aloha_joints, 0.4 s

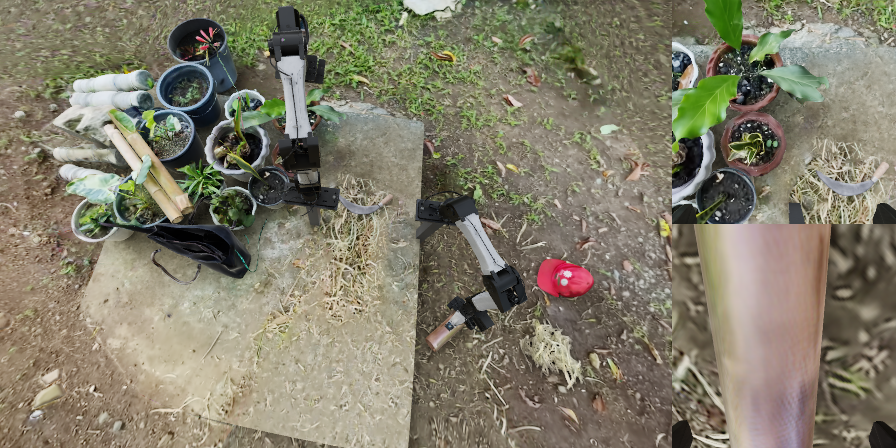R joints -147 186 97 13 2 78, -342 -465 108, -22 -9 -97, 68 70 -22, 94. L joints 14 76 97 -83 7 12, 274 296 800, 47 -1 -88, -1 -100 0, 95. Camera -410 110 1578, 28 3 -96, 13 -99 1
[0.238, 1.327, 1.689, -1.451, 0.122, 0.214, 1.00, -2.560, 3.240, 1.685, 0.224, 0.042, 1.355, 1.00]

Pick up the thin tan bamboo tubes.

[0.238, 1.327, 1.689, -1.451, 0.122, 0.214, 1.00, -2.448, 3.010, 1.476, 0.247, 0.029, 1.372, 1.00]
